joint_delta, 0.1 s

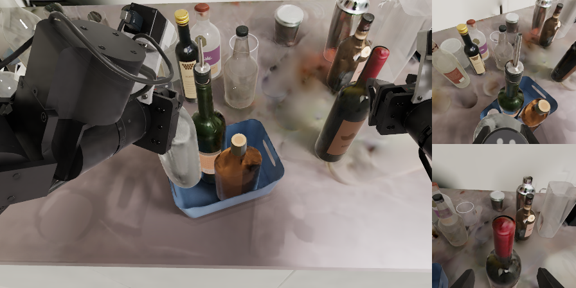R joints 11 56 56 -18 7 1, 348 -258 314, 94 7 -32, 8 -100 1, 61. L joints -50 77 98 -60 -21 -17, 276 83 370, 75 -30 -59, -38 -92 -1, 30. Camera 3 0 701, 52 4 -85, 1 -100 -4

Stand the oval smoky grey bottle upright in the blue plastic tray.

R500500500500500500501 L487508478528476476470
